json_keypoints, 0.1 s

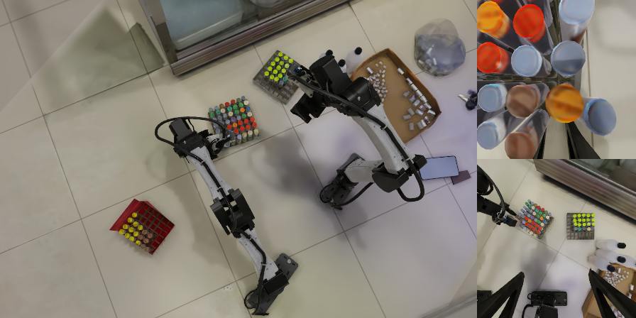R 267 -259 308, 46 1 -89, 0 -100 -1, 92. L 440 -41 27, -12 -45 -89, -84 52 -15, 24. Camera 179 174 1436, 11 -16 -98, -80 -60 0
{"right": {"points": [211.6, -259.9, 414.3, 267.3, -202.8, 308.6, 267.5, -314.6, 307.5]}, "left": {"points": [454.4, 12.9, 133.2, 421.6, -29.5, 23.6, 458.5, -52.4, 30.2]}}

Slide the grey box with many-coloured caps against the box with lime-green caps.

{"right": {"points": [211.5, -259.8, 414.3, 267.2, -202.8, 308.6, 267.5, -314.6, 307.5]}, "left": {"points": [440.5, -10.4, 140.2, 404.5, -54.2, 32.2, 441.0, -76.6, 37.8]}}
